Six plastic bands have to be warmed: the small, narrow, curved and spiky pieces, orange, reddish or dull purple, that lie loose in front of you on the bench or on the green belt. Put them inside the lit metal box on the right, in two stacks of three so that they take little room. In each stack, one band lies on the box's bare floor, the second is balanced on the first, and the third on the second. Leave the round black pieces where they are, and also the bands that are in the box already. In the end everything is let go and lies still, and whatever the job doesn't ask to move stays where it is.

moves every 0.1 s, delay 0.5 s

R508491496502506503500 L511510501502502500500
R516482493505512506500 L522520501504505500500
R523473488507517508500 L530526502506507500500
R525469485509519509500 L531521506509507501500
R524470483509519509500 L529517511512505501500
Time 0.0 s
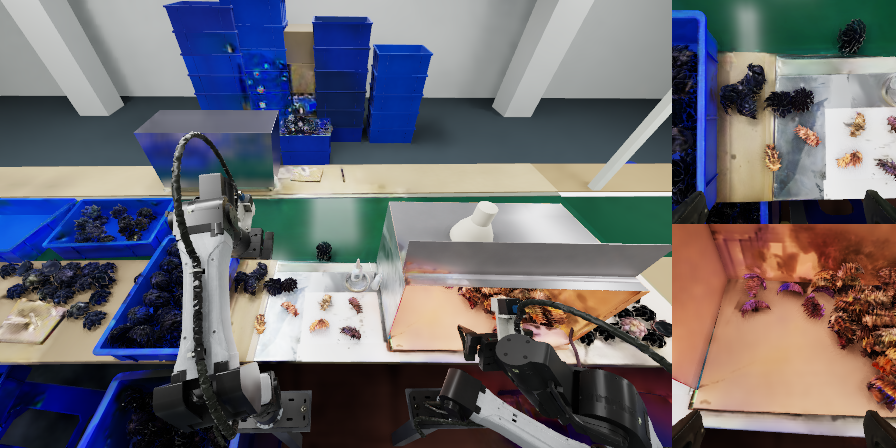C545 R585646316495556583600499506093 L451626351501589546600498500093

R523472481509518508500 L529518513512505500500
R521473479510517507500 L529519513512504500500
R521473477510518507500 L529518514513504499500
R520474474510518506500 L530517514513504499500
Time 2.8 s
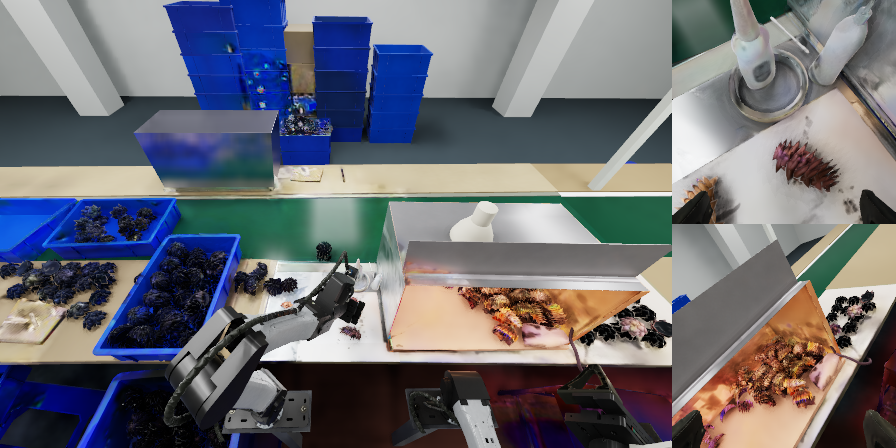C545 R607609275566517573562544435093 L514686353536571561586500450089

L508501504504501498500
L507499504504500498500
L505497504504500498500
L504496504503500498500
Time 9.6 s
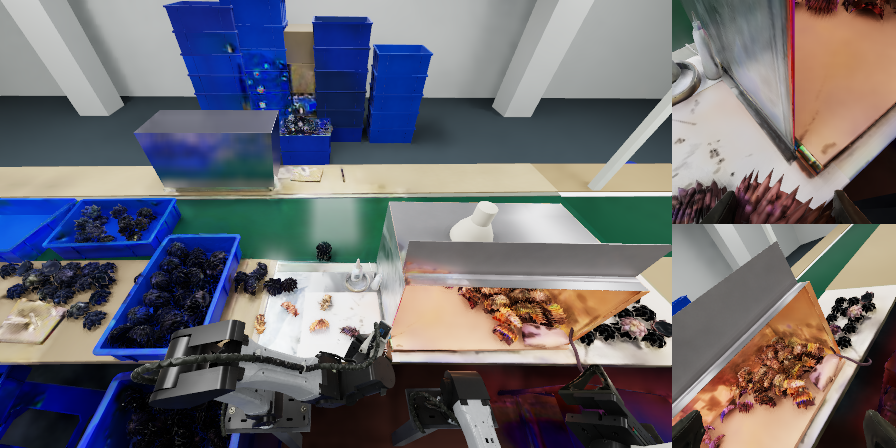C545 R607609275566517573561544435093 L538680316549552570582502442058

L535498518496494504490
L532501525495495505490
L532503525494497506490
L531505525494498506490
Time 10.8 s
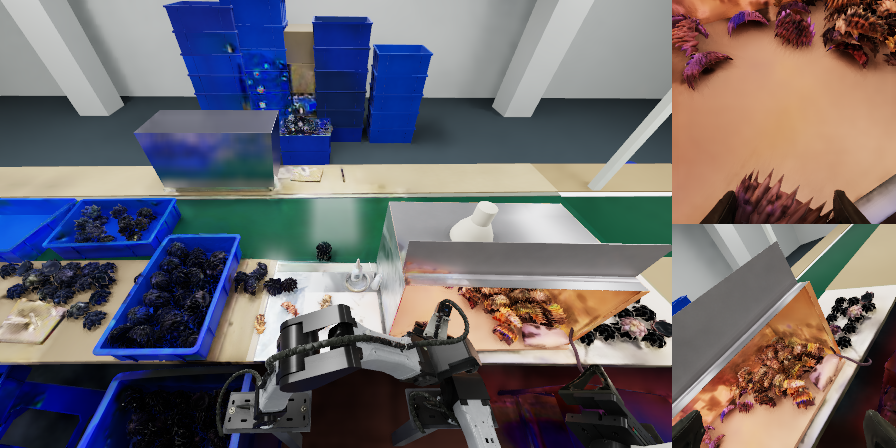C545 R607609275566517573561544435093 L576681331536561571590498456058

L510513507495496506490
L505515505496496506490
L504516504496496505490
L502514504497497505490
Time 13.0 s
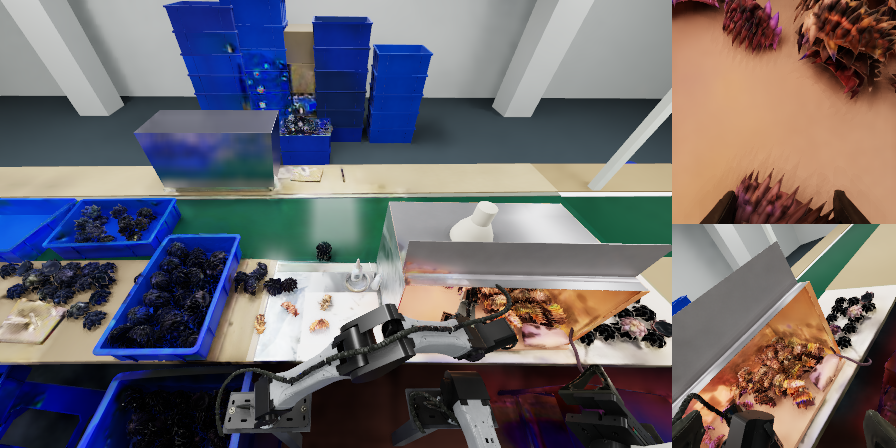C545 R607609275566517573561544435093 L594692339524570567594501465058

L502502499
L502504499
L502506499
L501506499
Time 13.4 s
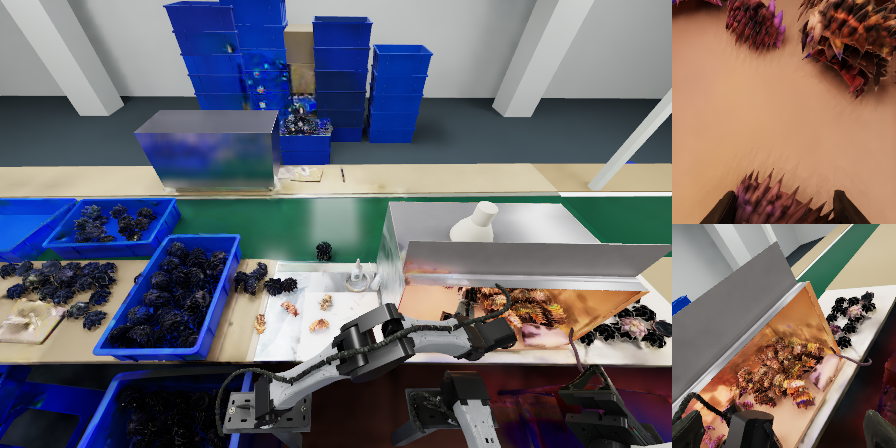C545 R607609275566517573561544435093 L593692339524571567594502465058

L502505499
L502504499
L502505499
L502505499
L502504499
L501504499
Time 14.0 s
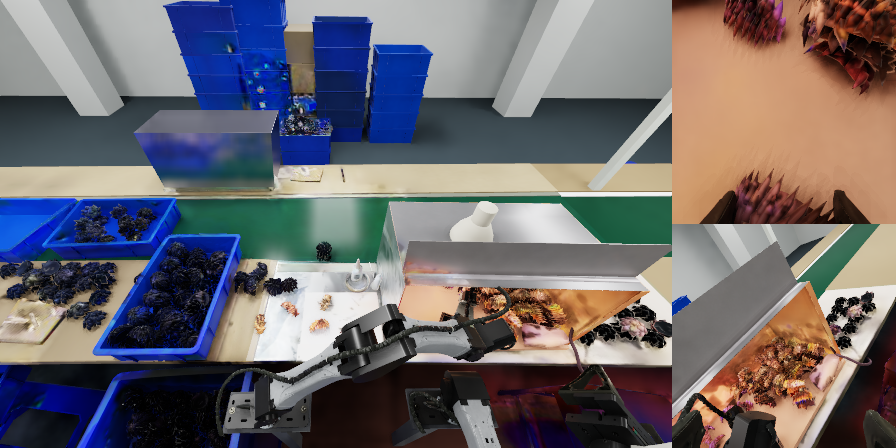C545 R607609275566517573561544435093 L593694339523571566594503465058

L501503499
L501503499
L501503499
L500504498
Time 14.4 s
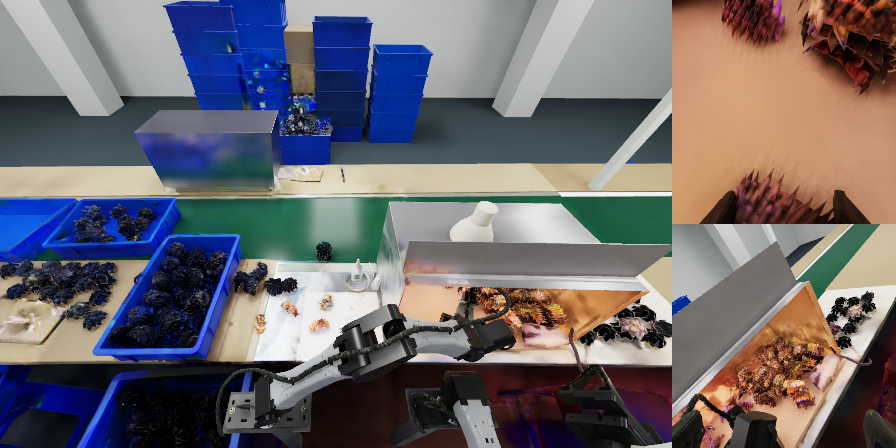C545 R607609275566517573561544435093 L594694339523571566594502465058

L499504498
L498504499
hold
hold
hold
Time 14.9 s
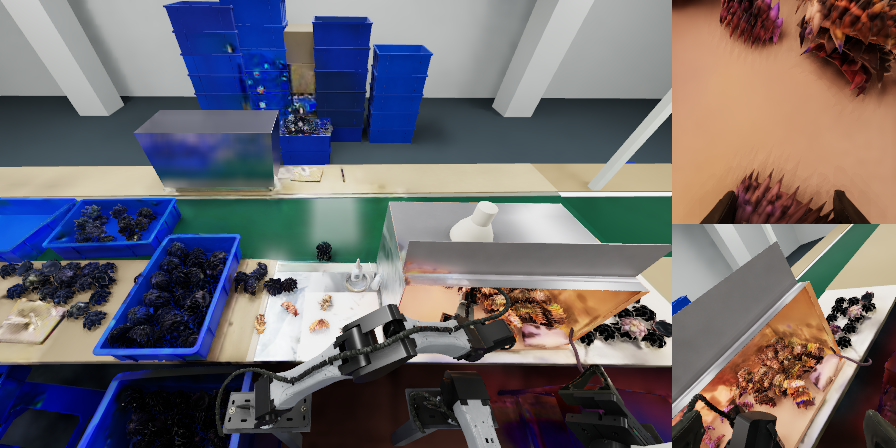C545 R607609275566517573561544435093 L594694340524571567594501465058

L499500499500500500521
L499500500500500500521
L500499500500500500517
L500498500
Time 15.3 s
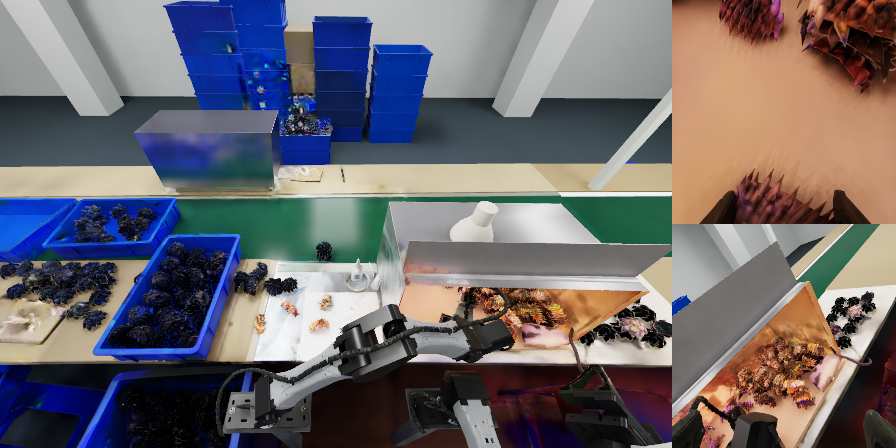C545 R607609275566517573561544435093 L594695339524571567594501465058

L501498500
L501498500
L501498500
L501498500
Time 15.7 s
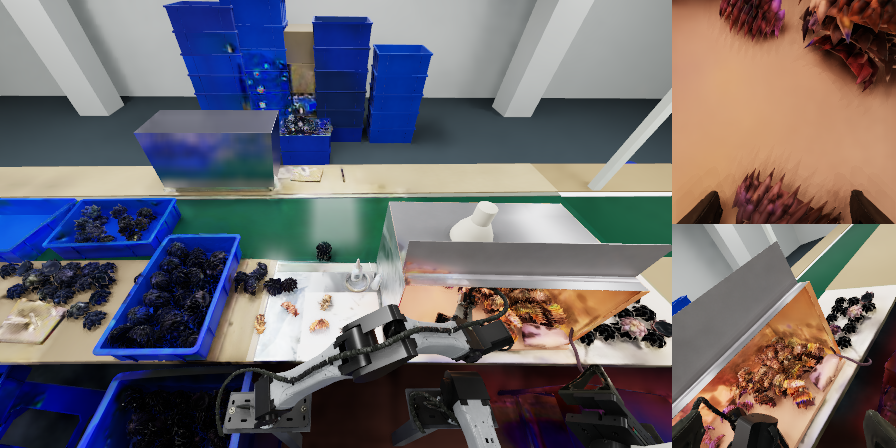C545 R607609275566517573561544435093 L594695339524571567594502465077

L501498500
L501498500
L501498500
L500498501
L501498501
L501498500
L501498500
L501498500
L501498500
L501498500
L501498500
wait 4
L497486495
L496473491
L489462487500498500500
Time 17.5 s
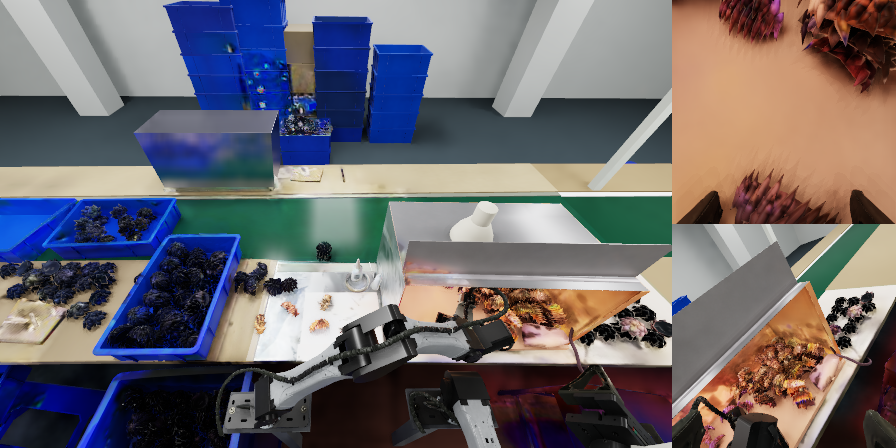C545 R607609275566517573561544435093 L594695339524571567594501465077

L485450484501496499500
L475447483501493497500
L466451485502491497500
L456463487503489499500
L449476488503489501500
L449484486504489502500
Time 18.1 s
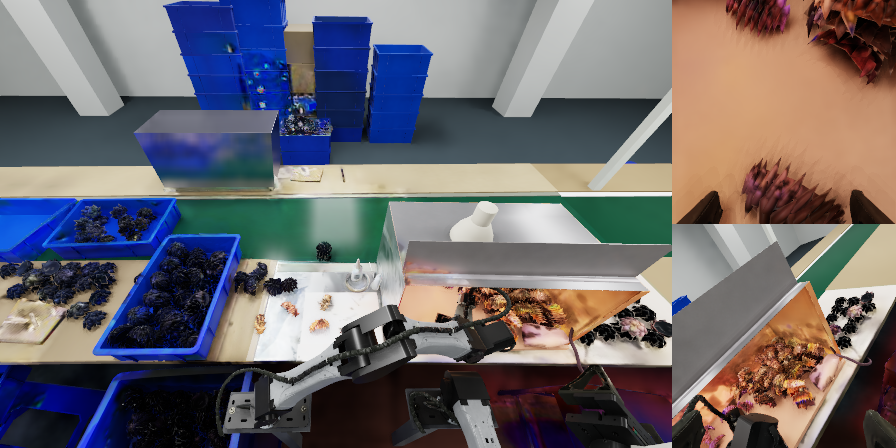C545 R607609275566517573561544435093 L591692337521573565594503466077

L449485485505489501500
L452482483506489500500
L452481482507488499500
L454478480508487499500
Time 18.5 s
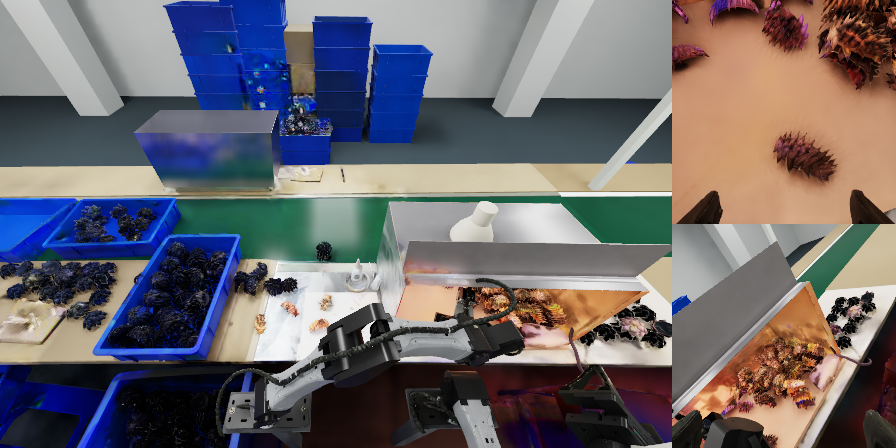C545 R607609275566517573561544435093 L583679332519572567596500473077

L455478478508487500500
L457475477509487501500
L457473476509488502500
L453472478509492502500
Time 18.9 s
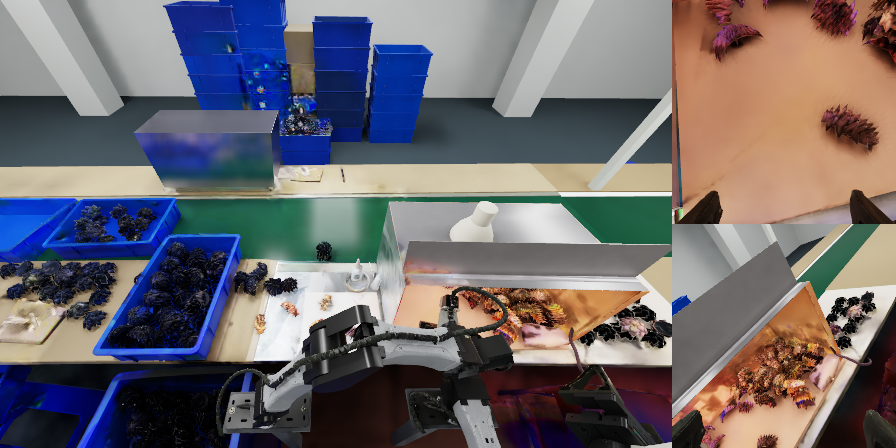C545 R607609275566517573561544435093 L570677326512571570598501482077

L451471480509496502500
L446480486507507503500
L443490494505515504500
L451497504504521503500
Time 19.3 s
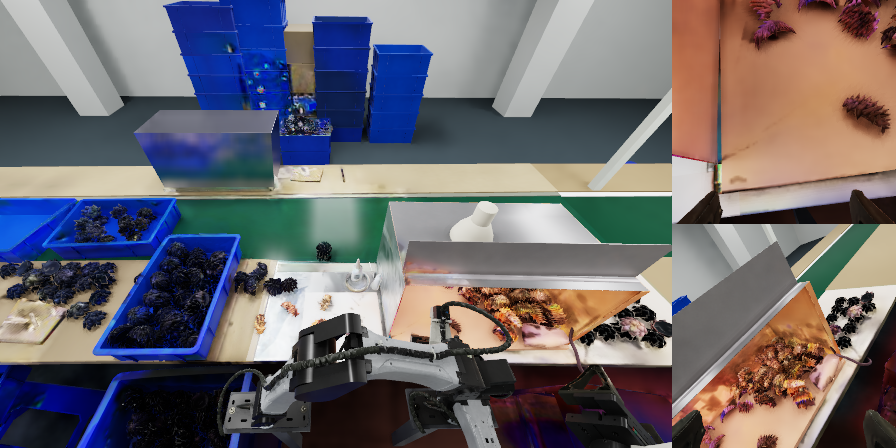C545 R607609275566517573561544435093 L561671316505566575600499494077

L469497508503525500500
L484501508502527499500
L490505508501528500500
L493508507500530501500
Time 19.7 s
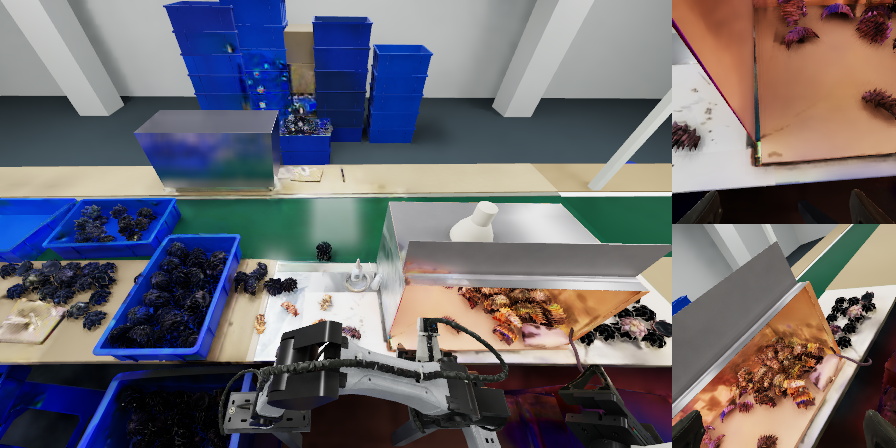C545 R607609275566517573561544435093 L547667310507564576599501490077

L494508507500531502500
L495508506500532501500
L496508505500533501500
L496509504500534501500
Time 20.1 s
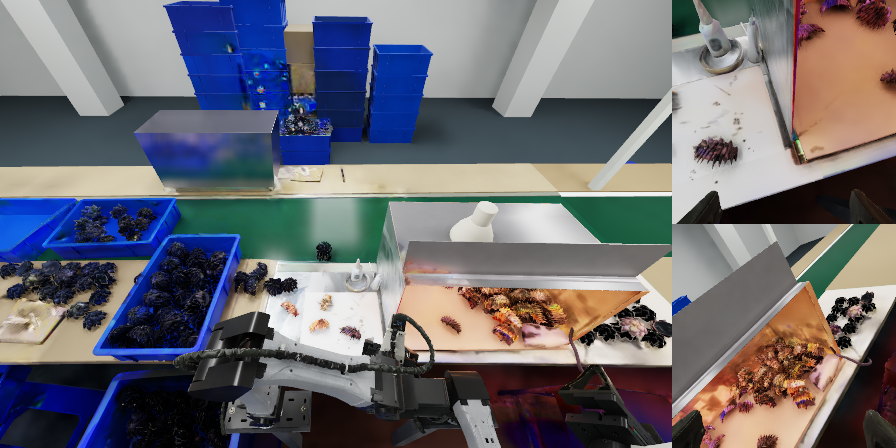C545 R607609275566517573561544435093 L535667313524564573595500468077

L496509503500535501500
L497510502500536502500
L498511501499538502500
L498511499499538501500
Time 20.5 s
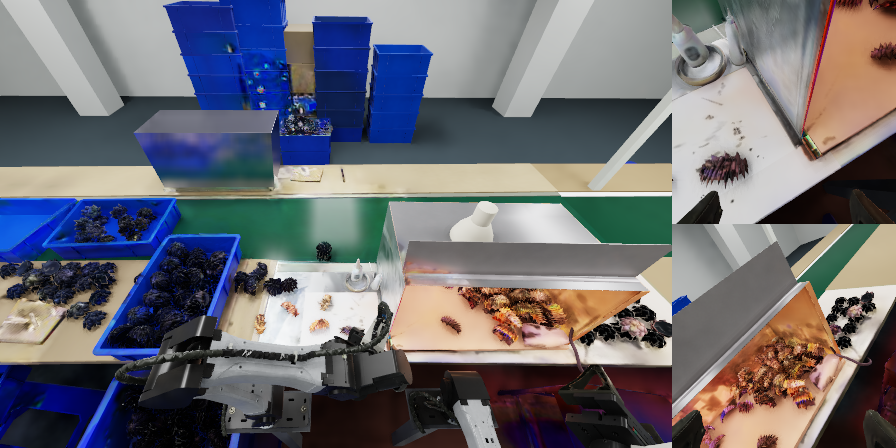C545 R607609275566517573561544435093 L528670317542566562583500444077

L498511497500539500500
L499510495500539499500
L499509496501540499500
L499510496501539499494
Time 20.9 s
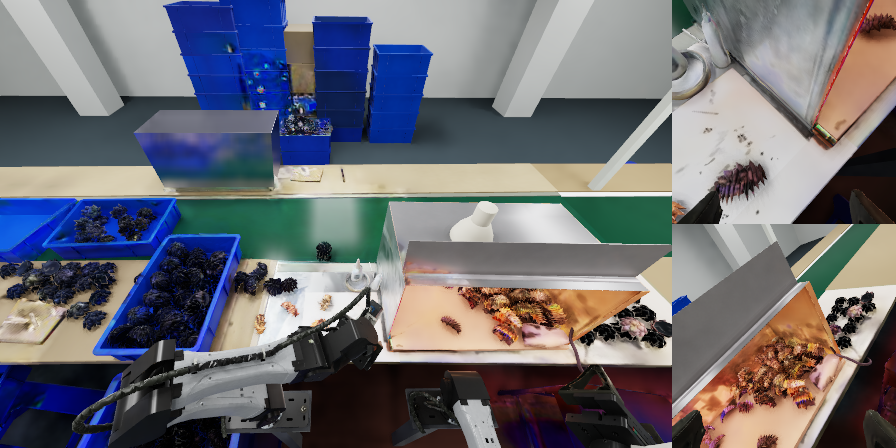C545 R607609275566517573561544435093 L523673322552569550569500427077

L498507496501539499494
L499501498502539497493
L498500500502538497500
L496503499502538497494
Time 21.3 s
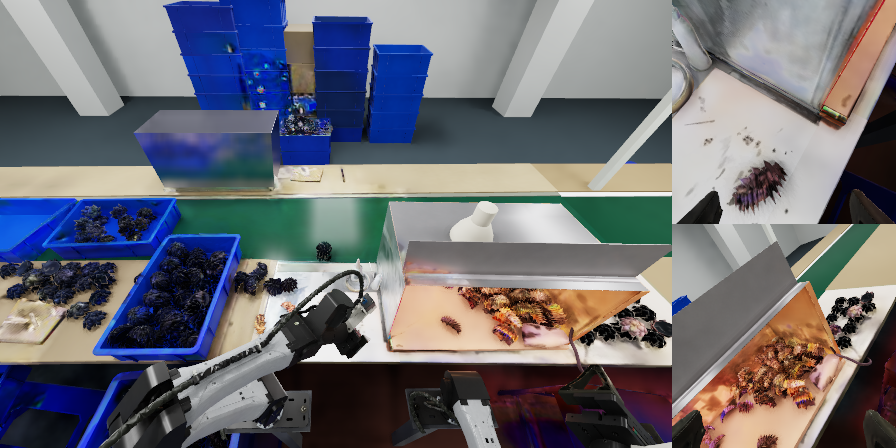C545 R607609275566517573561544435093 L518678326560573532548499412077

L494505498502537497500
L493505496502535497494
L493503495501531497500
L494501493500527497500
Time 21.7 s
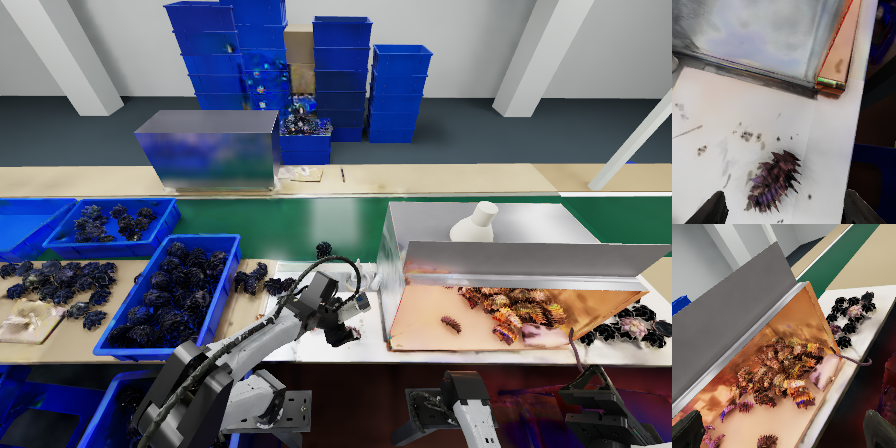C545 R607609275566517573561544435093 L515682330564576511521497402069

L495501491500522496500
L496501491499519496500
L496501490498516496500
L497500493497515497500
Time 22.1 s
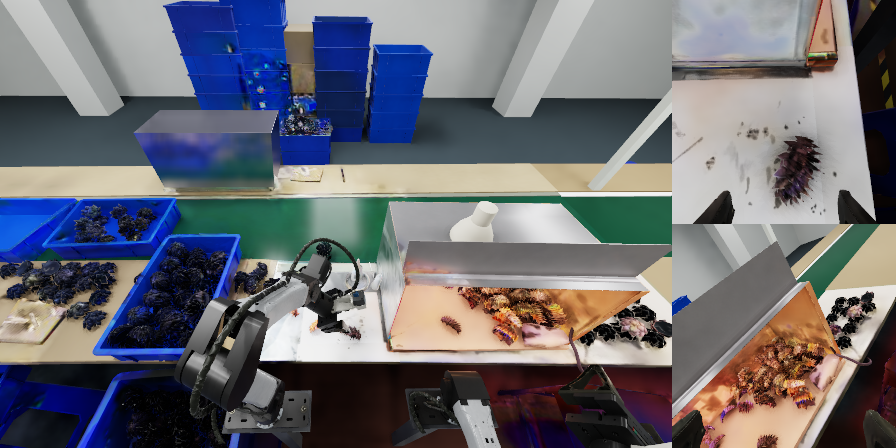C545 R607609275566517573561544435093 L511685334562578493492498400061

L497499493497514497500
L497499492497511497500
L497499491497509497500
L498499489496506497500
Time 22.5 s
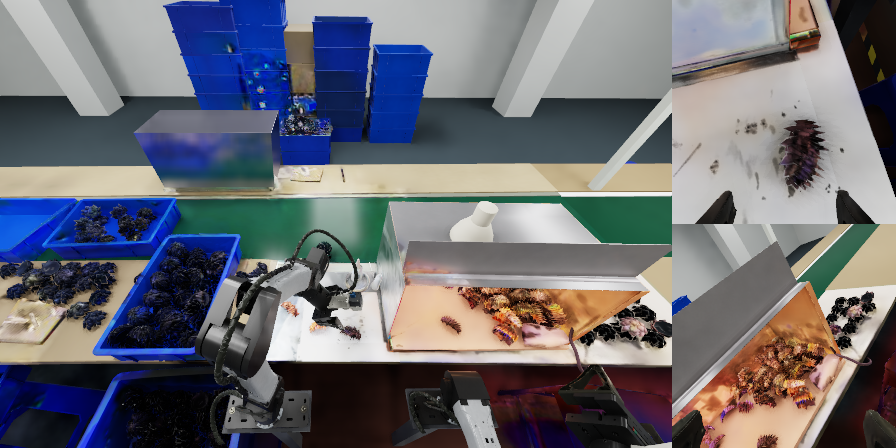C545 R607609275566517573561544435093 L509686336560579484475500403061

L500498490496504497500
L500498490496502497500
L500498491496501497500
L501498491496501497500
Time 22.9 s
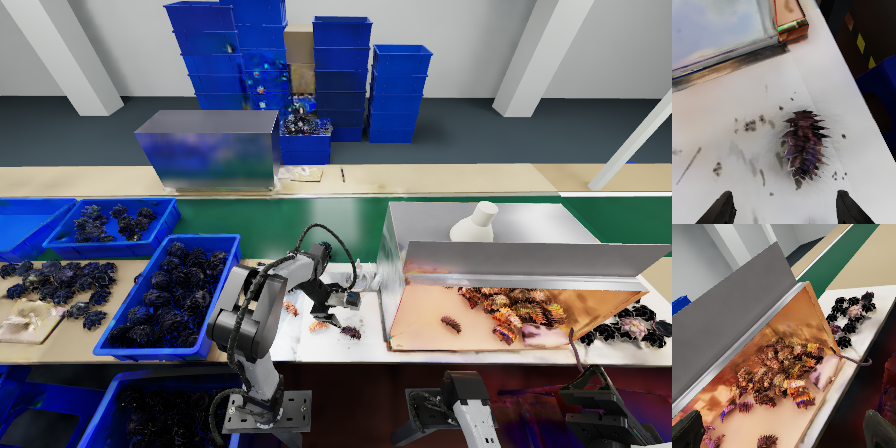C545 R607609275566517573561544435093 L508687337558579478464501407061

L501498492496501497500
L502498493497501498500
L502499494497500498500
L501500496
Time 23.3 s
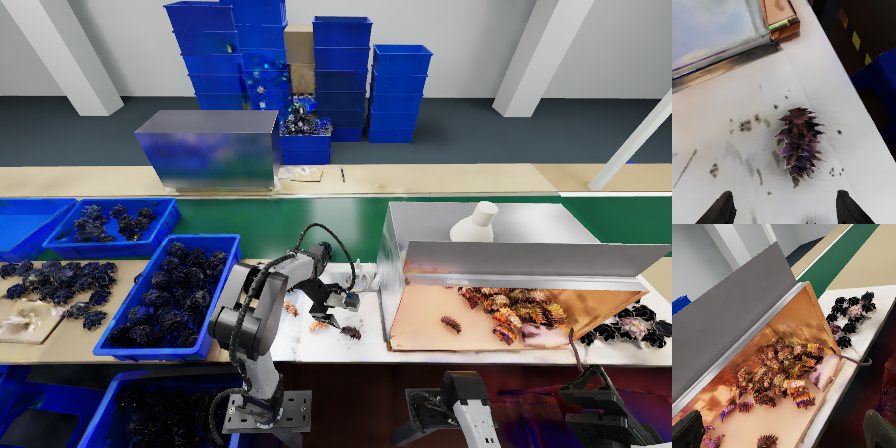C545 R607609275566517573561544435093 L507687337557579477462501407061

L501501498
L500502498
L499502498
L499502499
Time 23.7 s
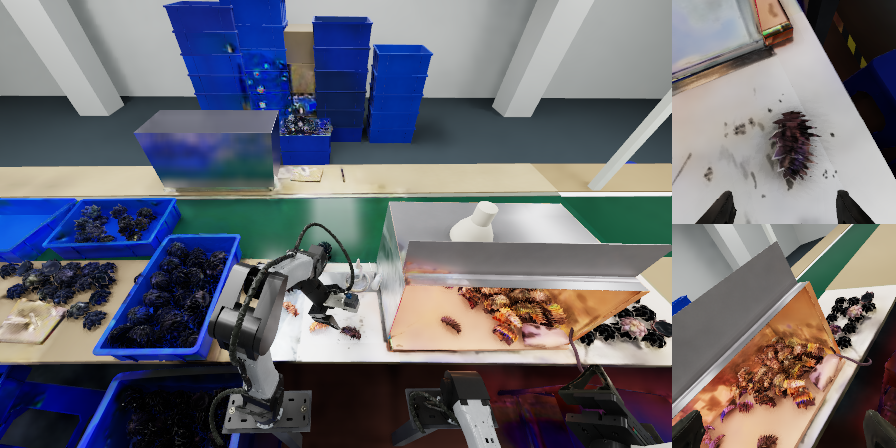C545 R607609275566517573561544435093 L507686335559577475461499408061

L499502499
hold
hold
hold
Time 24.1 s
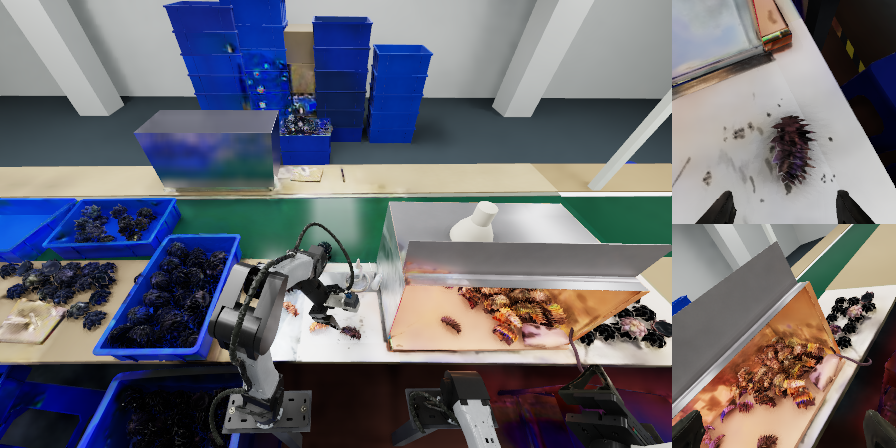C545 R607609275566517573561544435093 L508686335559576474462499408061

hold
hold
L505507496
L510514492501498501500
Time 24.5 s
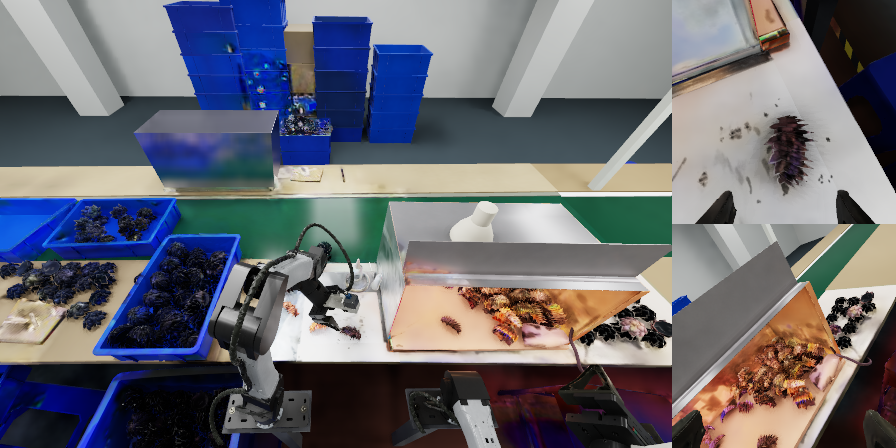C545 R607609275566517573561544435093 L508686334559576474462498408061

L513518492
L515517497
L515514504504498499500
L513513506504498499500
L510510505503499499500
L509507504503499499500
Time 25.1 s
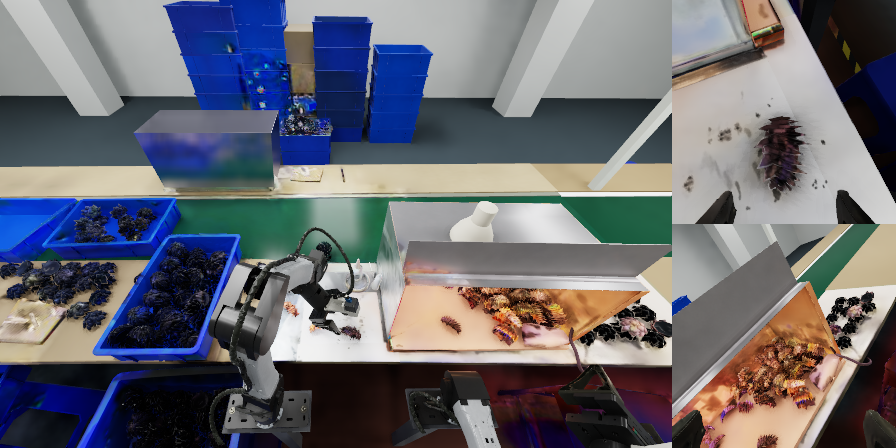C545 R607609275566517573561544435093 L509691330558576472462495408061

L509506504503500499500
L509506502
L508507502
L508506502
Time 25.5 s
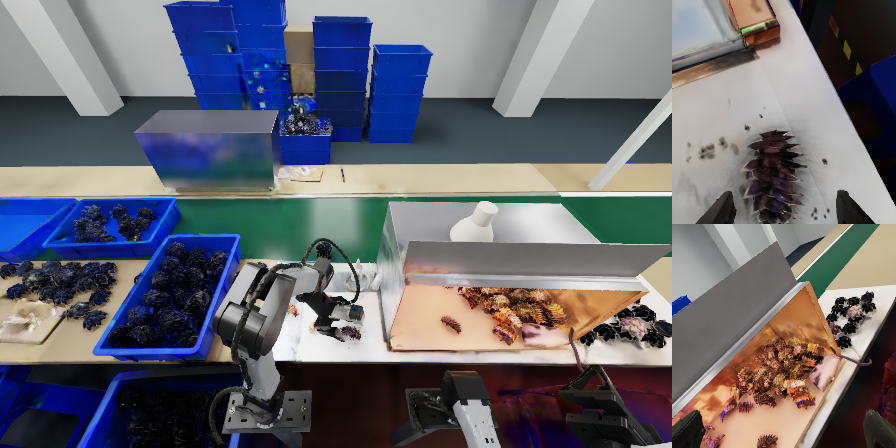C545 R607609275566517573561544435093 L511695330559576473463496407061

L507506502
L507505502
L506503502
L505501502
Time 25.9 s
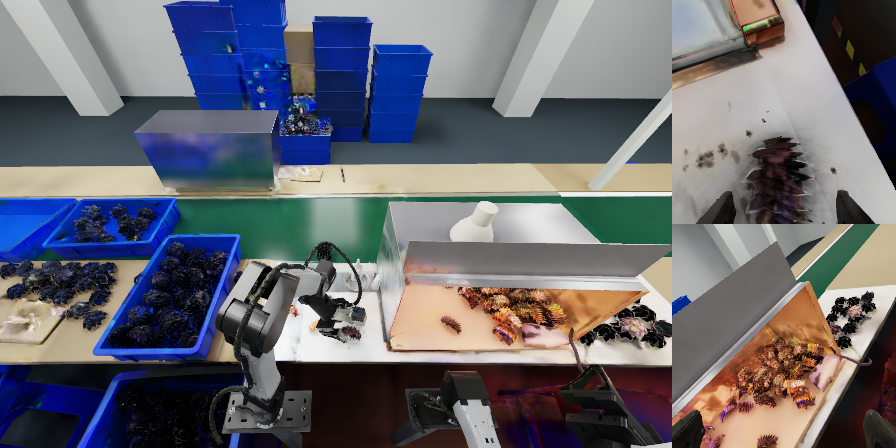C545 R607609275566517573561544435093 L513697330559576474463497407061

L505500502
L504500502
L504500501
L503500501
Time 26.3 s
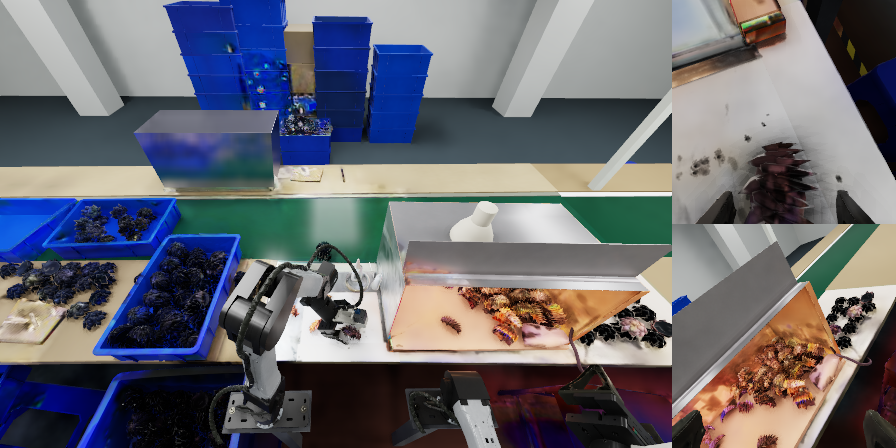C545 R607609275566517573561544435093 L514699330559576474464497407061

hold
hold
hold
hold
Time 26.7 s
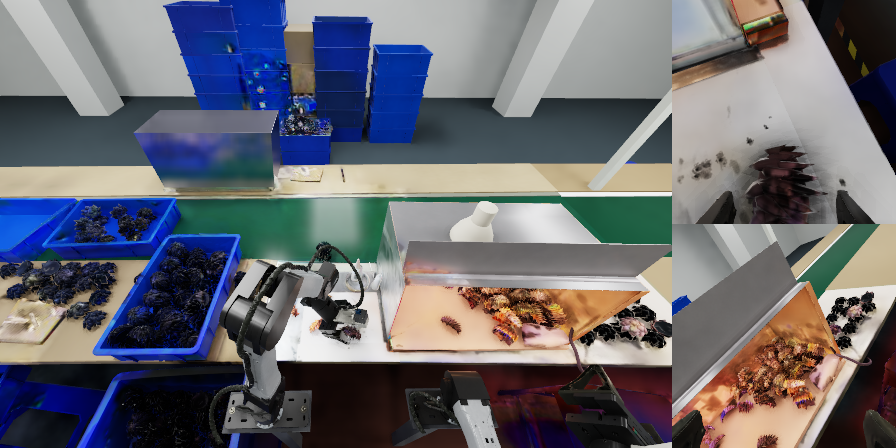C545 R607609275566517573561544435093 L515699330559576475463498407061

hold
L499500500500500500460
L499500500500500500460
L499500500500500500472
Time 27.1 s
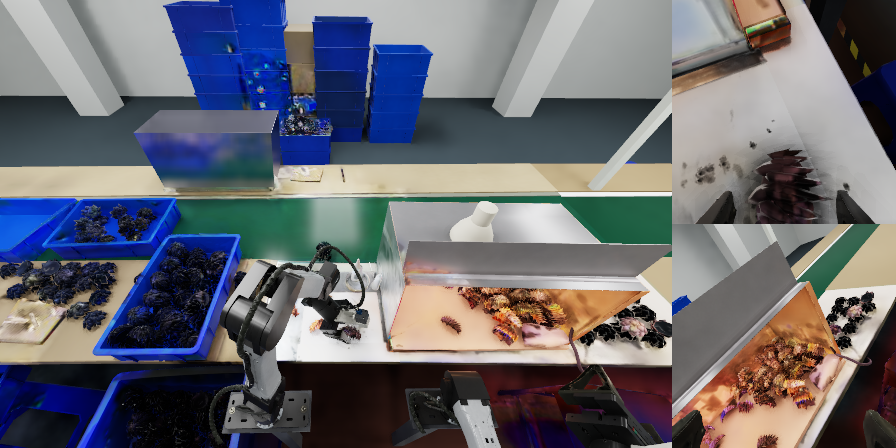C545 R607609275566517573561544435093 L515699330560576475463498407061

L499500500500500500473
L499500500500500500473
L499500500500500500473
L500486500
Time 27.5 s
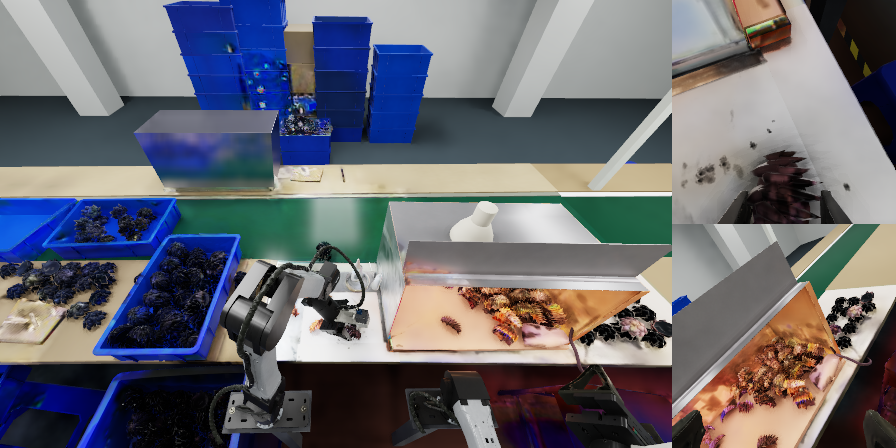C545 R607609275566517573561544435093 L515699330560576475463498407042

L500471499
L504459492500496499490
L509451488502493498490
L515456478501488497490
L517467470497484498490
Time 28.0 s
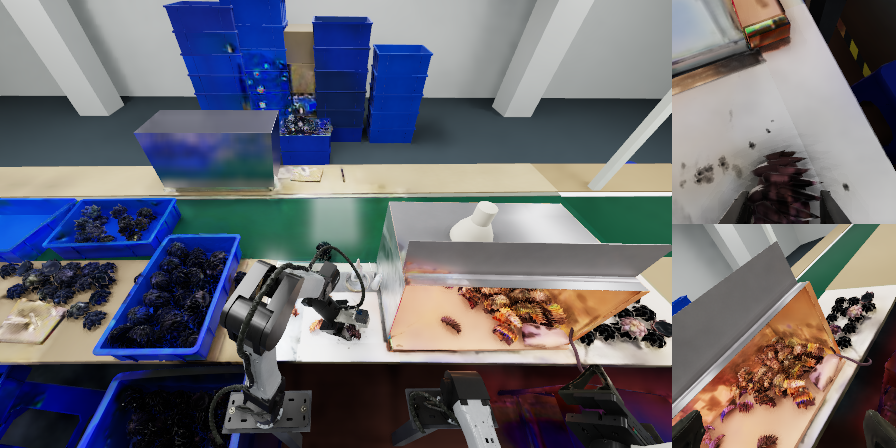C545 R607609275566517573561544435093 L515699330559576475463498407042

L520480468495478499490
L525485476497473499490
L530488487500468498490
L533489498501465497490
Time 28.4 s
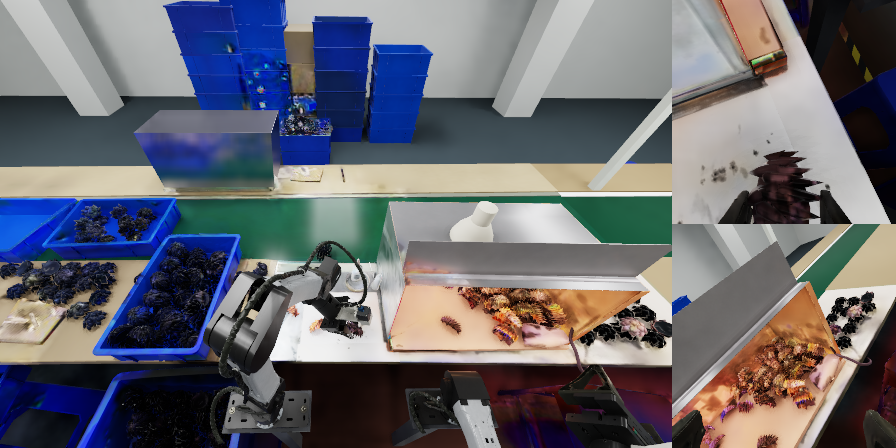C545 R607609275566517573561544435093 L518686327562576480467502406042

L536490509502463497490
L537489515503461496490
L537488519505461496490
L536489521505461495490
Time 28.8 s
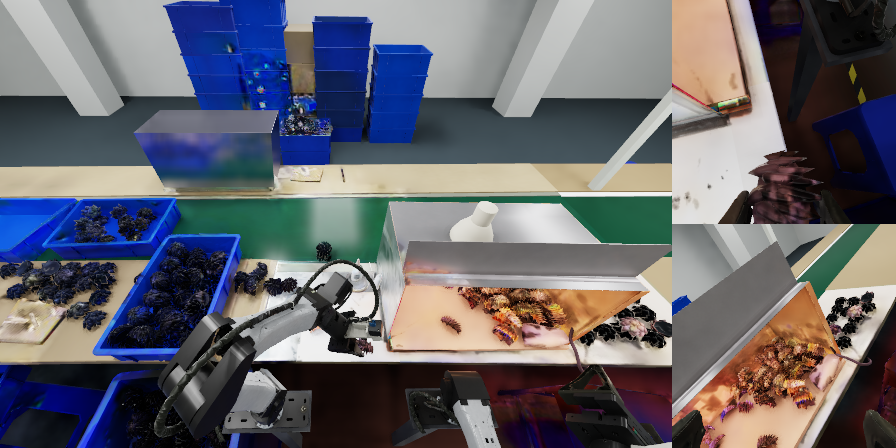C545 R607609275566517573561544435093 L523683311564576485481496402042

L536490524505461496490
L539486527506461494490
L544479529507462492490
L545476530508462490490
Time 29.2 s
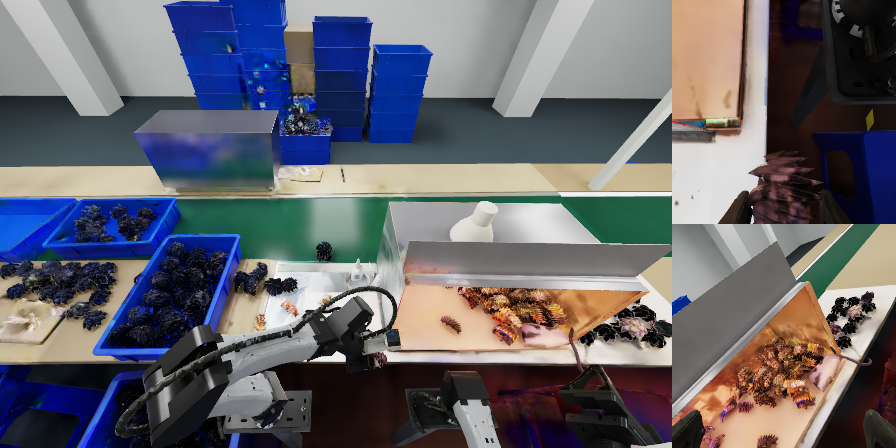C545 R607609275566517573561544435093 L533683307563578501508496400042

L544477531507463491490
L543480530507464492490
L543481531506464493490
L540484531505465495490
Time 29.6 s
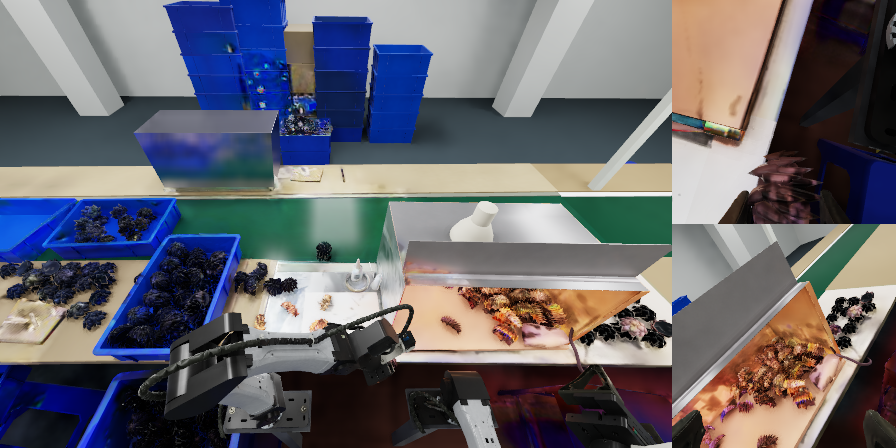C545 R607609275566517573561544435093 L541687307554582519536498407042

L539486533504466497490
L537488534504468498490
L535489533504472498490
L532490533504475499490
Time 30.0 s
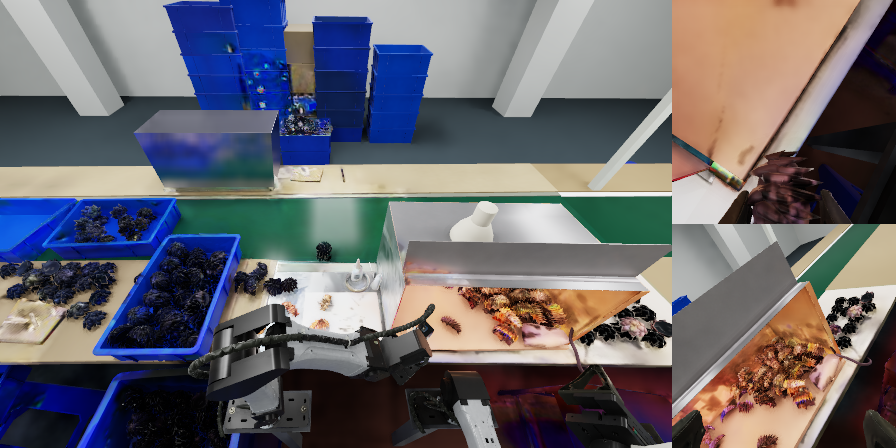C545 R607609275566517573561544435093 L554686313547580537562500421042

L530490533505480500490
L530489533505483500490
L529487535506487500490
L527487535506489500490
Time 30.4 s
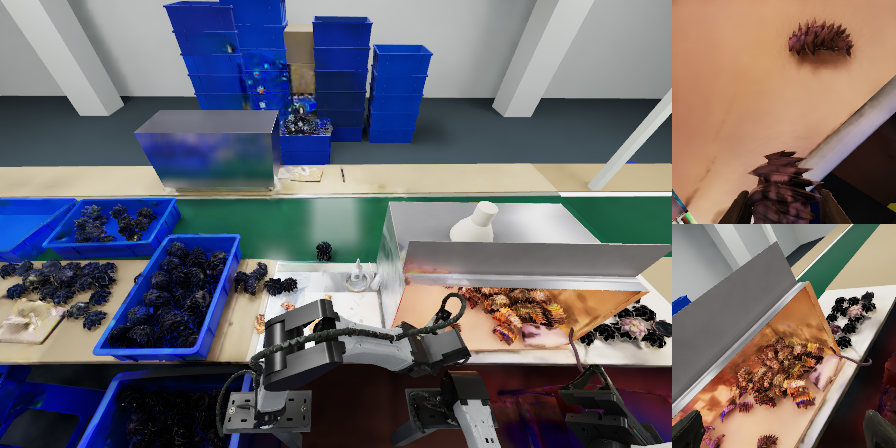C545 R607609275566517573561544435093 L569685320536580548581499441042

L518488528506492501490
L515490525506492501490
L512493522506493502490
L515493522506493501490
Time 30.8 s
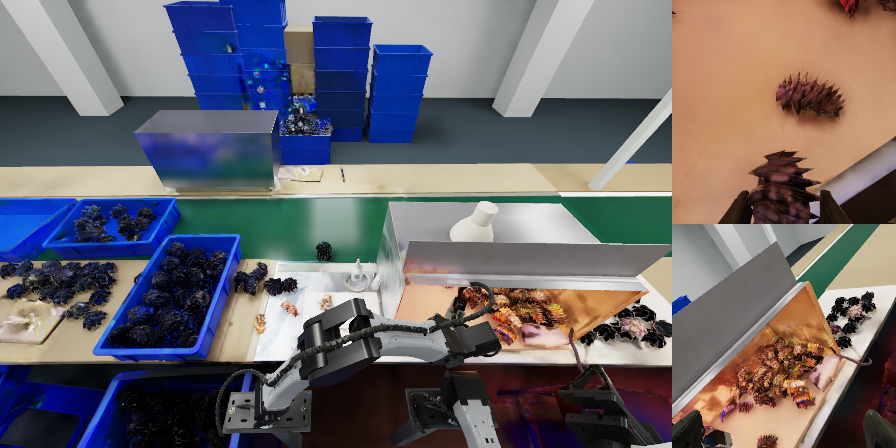C545 R607609275566517573561544435093 L582685327529581552588498453042

L512494521506493501490
L507493519506493501490
L503496517506493501490
L500498515506494500490
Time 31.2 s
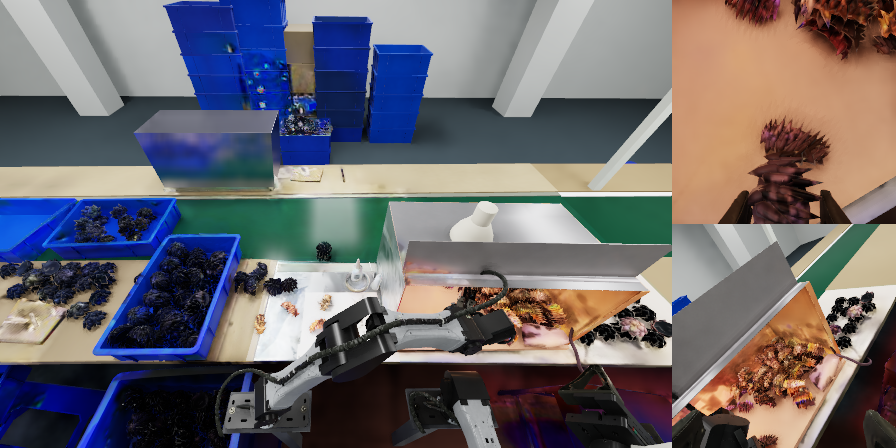C545 R607609275566517573561544435093 L589683332527580553590499457042

L500501514506494500490
L501502515506494500490
L502503515506494500490
L503501515506494499490
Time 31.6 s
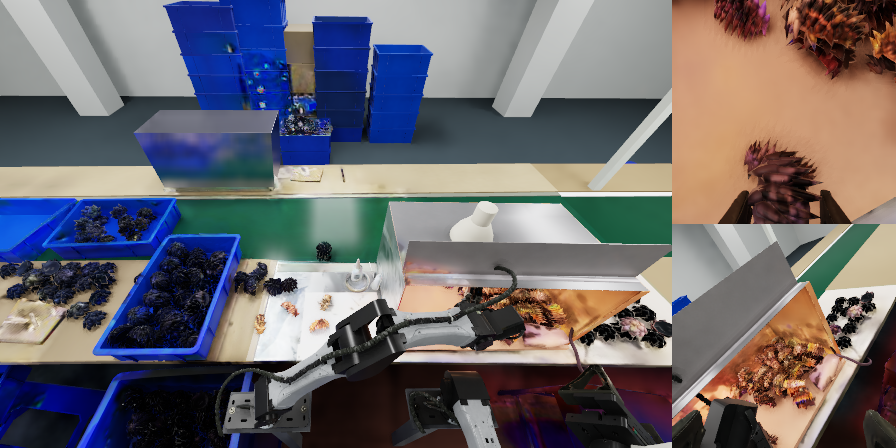C545 R607609275566517573561544435093 L593684335525581554591499459042

L502496514506495498490
L502492514507495498490
L502490514507496498490
L502490514507496498490
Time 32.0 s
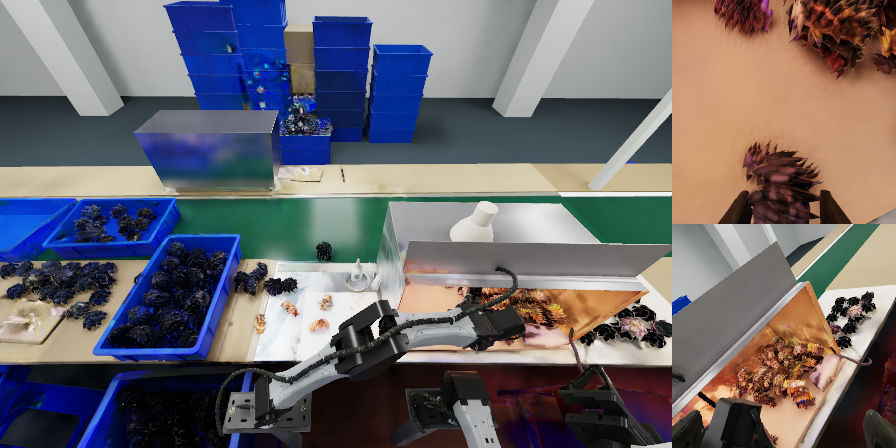C545 R607609275566517573561544435093 L593687335522581554592501461042

L502490514507496498490
L502490514507496498490
L503491512506496498490
L502494509504497498490
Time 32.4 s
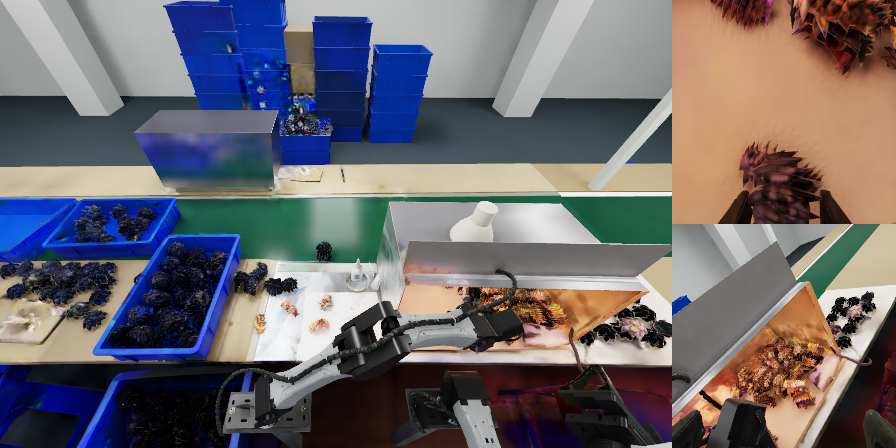C545 R607609275566517573561544435093 L593688335522581554592501462042

L502497505503498499490
hold
hold
hold
L501500498
